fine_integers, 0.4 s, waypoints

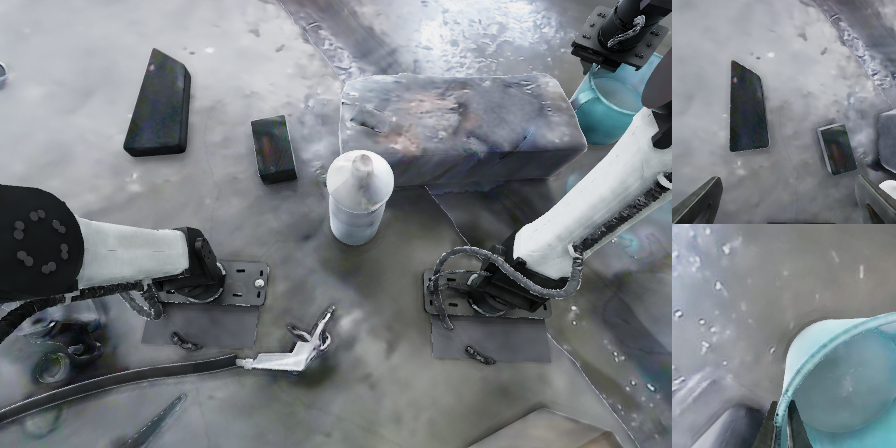R 384 -417 96, 21 -26 -94, -58 -81 10, 6. L 274 271 304, 48 0 -88, 1 -100 0, 94. Camera -78 4 547, 33 3 -94, 4 -100 -1
38392,-41735,9619,27906,-8657,4197,627,27375,27140,30447,-30390,-69,-7843,9400

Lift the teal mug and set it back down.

38554,-42400,12382,27964,-8706,4280,0,27375,27138,30451,-30390,-68,-7846,9400
